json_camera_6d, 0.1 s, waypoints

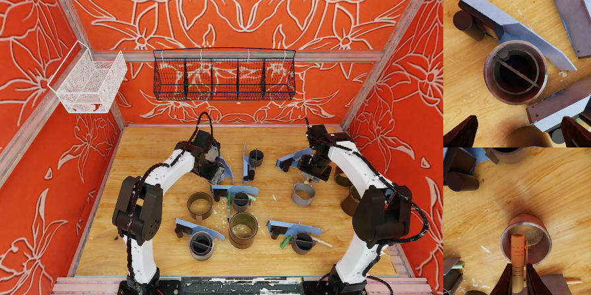R 329 120 904, -1 56 83, 88 40 -26, 16. L -52 105 951, 22 36 91, 87 36 -35, 91. Camera 894, 0 -64 -77
{"right": {"position": [0.329, 0.120, 0.904], "rotation": [0.476, -0.727, 0.495, 0.879, 0.399, -0.259], "gripper": 0.016}, "left": {"position": [-0.052, 0.105, 0.951], "rotation": [0.450, -0.863, 0.230, 0.866, 0.359, -0.348], "gripper": 0.091}}

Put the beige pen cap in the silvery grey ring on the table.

{"right": {"position": [0.330, 0.137, 0.900], "rotation": [0.497, -0.677, 0.543, 0.867, 0.393, -0.306], "gripper": 0.000}, "left": {"position": [-0.046, 0.098, 0.967], "rotation": [0.482, -0.858, 0.177, 0.849, 0.407, -0.338], "gripper": 0.092}}
